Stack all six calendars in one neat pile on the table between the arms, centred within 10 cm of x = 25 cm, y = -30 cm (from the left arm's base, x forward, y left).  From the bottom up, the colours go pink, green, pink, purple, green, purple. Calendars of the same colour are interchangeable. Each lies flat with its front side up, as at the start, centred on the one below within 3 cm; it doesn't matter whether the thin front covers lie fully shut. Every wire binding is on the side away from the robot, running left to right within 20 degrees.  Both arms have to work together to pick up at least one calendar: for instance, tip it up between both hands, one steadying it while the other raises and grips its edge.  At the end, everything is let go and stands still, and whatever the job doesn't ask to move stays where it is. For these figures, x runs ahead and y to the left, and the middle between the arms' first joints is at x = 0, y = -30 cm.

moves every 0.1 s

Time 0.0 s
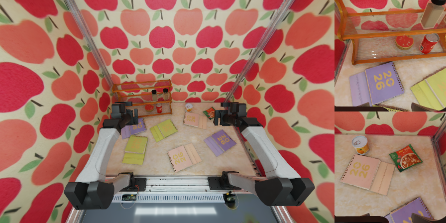C549 R591649353500570571600499501074 L438644353496565576600501504073

R491504499497498501500
R482509499495496502500
R461519495488492505500
R444531490480490507500
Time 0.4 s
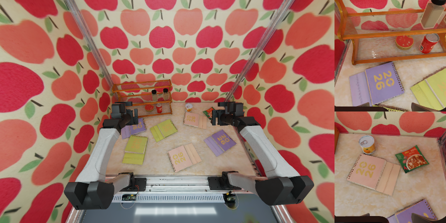C549 R586649353496570571600500505074 L438644353496565576600501504073

R428543477471487507500
R419549464465486506500
R417549447461486502500
R419547437460487499500
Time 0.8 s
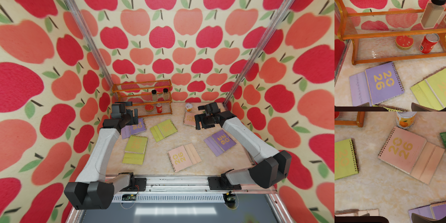C549 R560660347481586547597508524074 L438644353496565576600501504073

R430543427460489494500
R440540422462491490500
R455538424466494487500
R466538428470496485500
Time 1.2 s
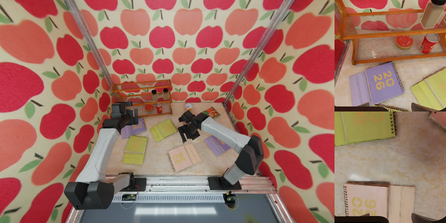C549 R535673323484598509592511538074 L438644353496565576600501504073

R481536443477499487500
R489534458483500489500
R497527475489502492500
R504524484492503494500
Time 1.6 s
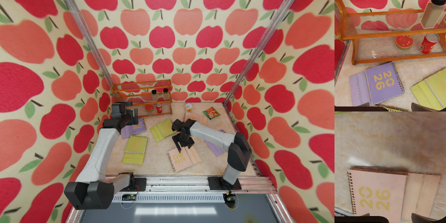C549 R529681312493600495591509540074 L438644353496565576600501504073

R506519490494503495500
R505514492495502497500
R503511494496502497500
R503511494495502497500
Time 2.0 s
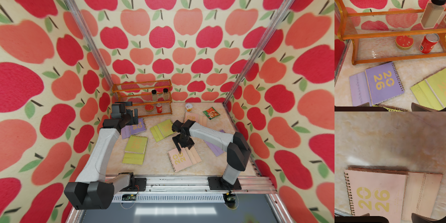C549 R530682311493600495592508539074 L438644353496565576600501504073

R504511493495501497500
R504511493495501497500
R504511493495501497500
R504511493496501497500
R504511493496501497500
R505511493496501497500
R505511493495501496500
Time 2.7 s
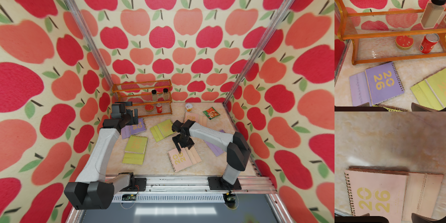C549 R529683311493600495592509539074 L438644353496565576600501504073

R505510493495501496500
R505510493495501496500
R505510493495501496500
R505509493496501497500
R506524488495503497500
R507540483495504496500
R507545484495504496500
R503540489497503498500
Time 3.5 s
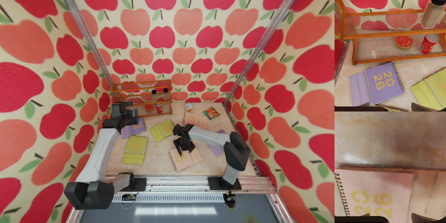C549 R532691308496600492593507537074 L438644353496565576600501504073

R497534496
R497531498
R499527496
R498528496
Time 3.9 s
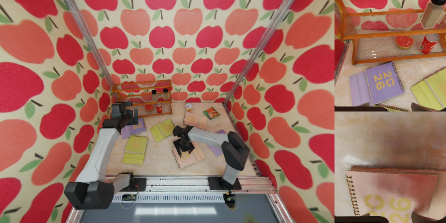C549 R532694308495600492593507536074 L438644353496565576600501504073

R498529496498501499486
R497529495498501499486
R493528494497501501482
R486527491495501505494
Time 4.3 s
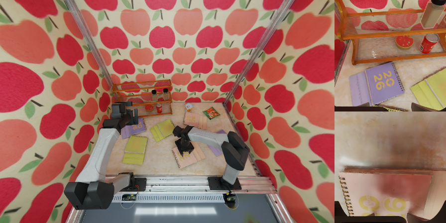C549 R534695309500600495593501536050 L438644353496565576600501504073

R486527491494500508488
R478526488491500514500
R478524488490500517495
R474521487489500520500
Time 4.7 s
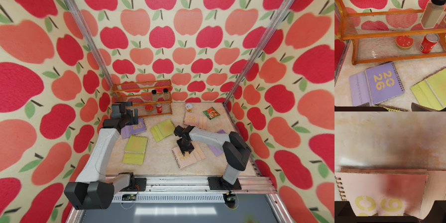C549 R535694309498600495593503536044 L438644353496565576600501504073

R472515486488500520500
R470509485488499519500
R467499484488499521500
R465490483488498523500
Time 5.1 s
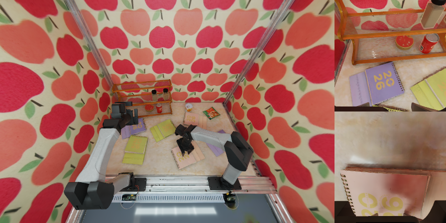C549 R531693308486598489592517534044 L438644353496565576600501504073

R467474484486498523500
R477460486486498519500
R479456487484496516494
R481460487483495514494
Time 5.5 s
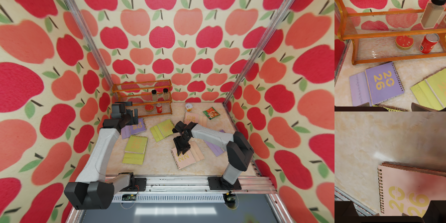C549 R521683306466592478586539533037 L438644353496565576600501504073

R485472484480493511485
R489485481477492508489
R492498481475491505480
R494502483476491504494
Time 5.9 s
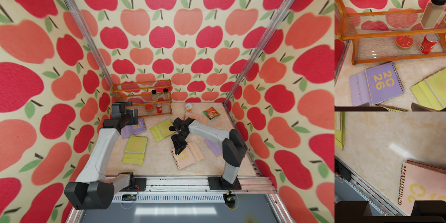C549 R516677304459584464579552532019 L438644353496565576600501504073

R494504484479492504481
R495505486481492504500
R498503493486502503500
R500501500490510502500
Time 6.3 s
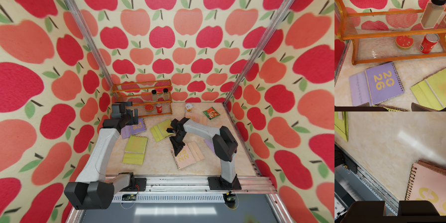C549 R513678302458575449575560527000 L438644353496565576600501504073

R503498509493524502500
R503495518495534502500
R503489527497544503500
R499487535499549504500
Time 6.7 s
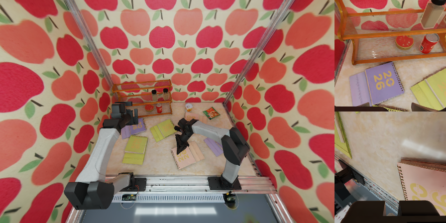C549 R516677306443573463579561500000 L438644353496565576600501504073

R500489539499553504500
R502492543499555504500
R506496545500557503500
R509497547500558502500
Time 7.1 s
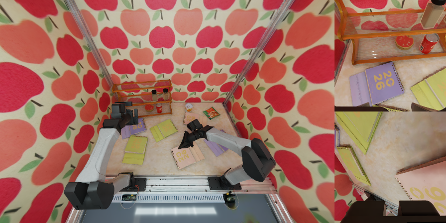C549 R518675316430571497567564462000 L438644353496565576600501504073

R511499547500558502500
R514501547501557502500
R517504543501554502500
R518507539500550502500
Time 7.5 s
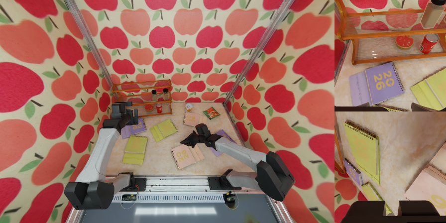C549 R522674327438570534539566436000 L438644353496565576600501504073

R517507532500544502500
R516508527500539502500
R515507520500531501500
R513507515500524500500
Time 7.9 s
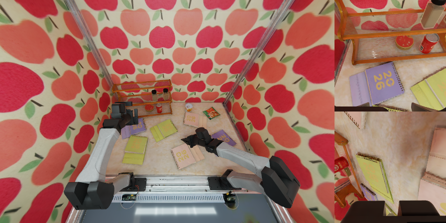C549 R525675334451569553515567427000 L438644353496565576600501504073

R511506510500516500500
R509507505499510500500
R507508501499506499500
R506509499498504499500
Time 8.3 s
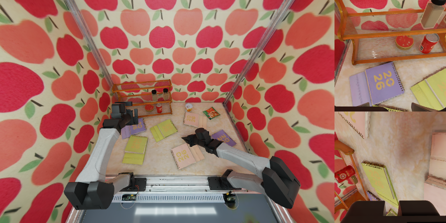C549 R526674337456568558508568427000 L438644353496565576600501504073

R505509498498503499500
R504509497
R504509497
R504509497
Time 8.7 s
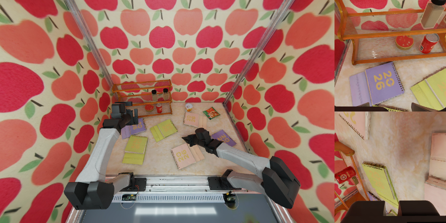C549 R527674337456568559507568427000 L438644353496565576600501504073

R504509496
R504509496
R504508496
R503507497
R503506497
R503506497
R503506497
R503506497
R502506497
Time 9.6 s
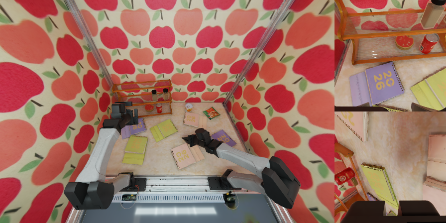C549 R527676337457569558507567426000 L438644353496565576600501504073

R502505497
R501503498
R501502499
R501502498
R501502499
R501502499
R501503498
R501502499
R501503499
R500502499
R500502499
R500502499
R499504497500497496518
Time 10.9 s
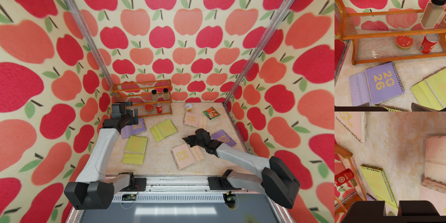C549 R528676336458569558507567426000 L438644353496565576600501504073

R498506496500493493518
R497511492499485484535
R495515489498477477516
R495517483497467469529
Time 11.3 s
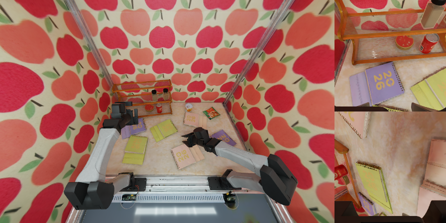C549 R527677336459573555519566427040 L438644353496565576600501504073

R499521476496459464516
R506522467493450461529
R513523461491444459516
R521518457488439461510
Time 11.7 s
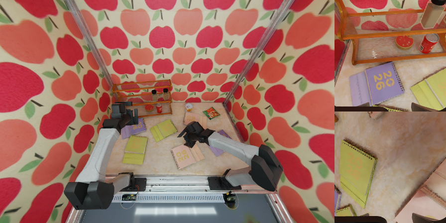C549 R524680331468587538571548449075 L438644353496565576600501504073

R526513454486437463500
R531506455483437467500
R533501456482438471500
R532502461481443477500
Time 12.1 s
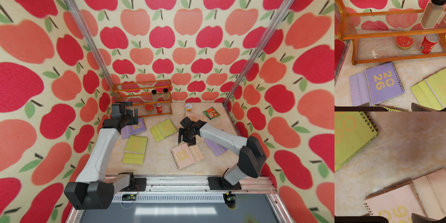C549 R529681322482597514598519495074 L438644353496565576600501504073

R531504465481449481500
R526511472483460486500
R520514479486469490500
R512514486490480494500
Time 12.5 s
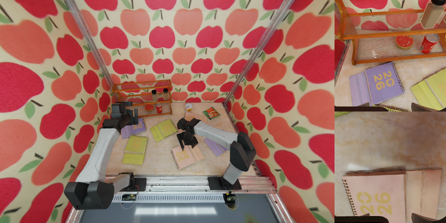C549 R536684315494600496595507529074 L438644353496565576600501504073

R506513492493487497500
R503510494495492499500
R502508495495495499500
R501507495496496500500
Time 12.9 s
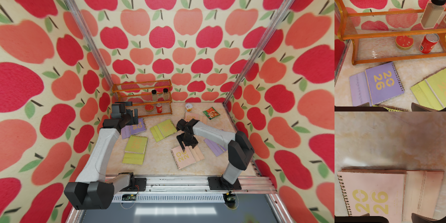C549 R537685315496600494593506535074 L438644353496565576600501504073

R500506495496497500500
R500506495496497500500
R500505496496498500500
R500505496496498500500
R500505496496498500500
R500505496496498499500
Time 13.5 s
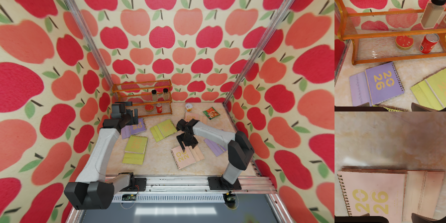C549 R537686314495600494593507536074 L438644353496565576600501504073

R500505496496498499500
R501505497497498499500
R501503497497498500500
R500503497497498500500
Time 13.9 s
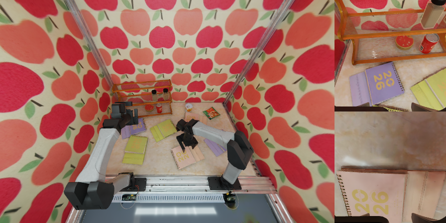C549 R537686314496600493593507536074 L438644353496565576600501504073

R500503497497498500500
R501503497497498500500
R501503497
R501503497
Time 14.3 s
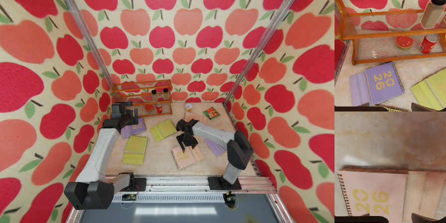C549 R537686314495600493593507537074 L438644353496565576600501504073

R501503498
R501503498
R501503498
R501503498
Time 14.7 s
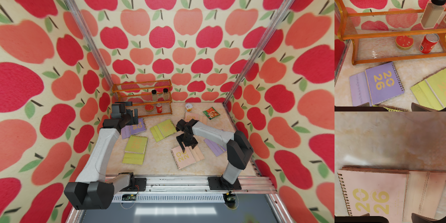C549 R537686314495600492592508537074 L438644353496565576600501504073

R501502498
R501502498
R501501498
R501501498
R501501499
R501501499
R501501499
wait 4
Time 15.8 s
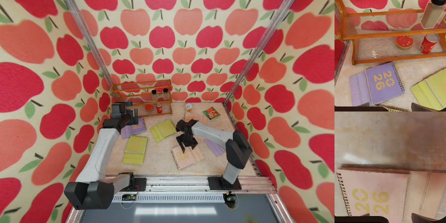C549 R537687313495599490592508538074 L438644353496565576600501504073

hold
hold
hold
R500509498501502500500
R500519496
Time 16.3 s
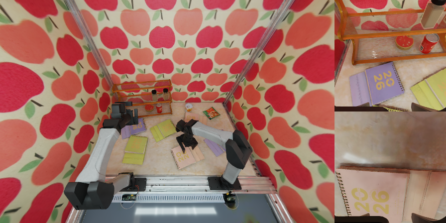C549 R537687313496599490592508538074 L438644353496565576600501504073

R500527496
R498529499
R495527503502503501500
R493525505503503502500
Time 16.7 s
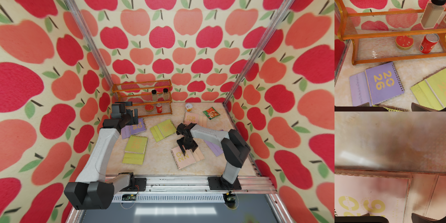C549 R539695311498599488592507537074 L438644353496565576600501504073

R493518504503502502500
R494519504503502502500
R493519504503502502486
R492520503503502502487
